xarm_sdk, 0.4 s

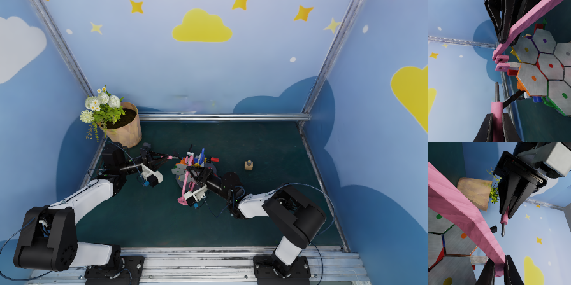R 296 35 215, 53 84 5, -21 7 97, 8. L 340 134 230, 42 -89 -17, -23 7 -97, 12. Camera -122 -54 889, 63 0 -77, 0 -100 0
right.set_servo_cartesian([296.4, 34.6, 215.2, 86.8, 12.7, 147.0])
right.set_gripper_position(76)
left.set_servo_cartesian([340.3, 133.7, 230.1, -99.7, -10.2, -153.1])
left.set_gripper_position(108)

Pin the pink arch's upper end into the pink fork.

right.set_servo_cartesian([292.8, 37.5, 229.6, 84.0, 13.3, 147.4])
right.set_gripper_position(0)
left.set_servo_cartesian([337.6, 133.8, 227.5, -100.1, -10.7, -153.1])
left.set_gripper_position(0)
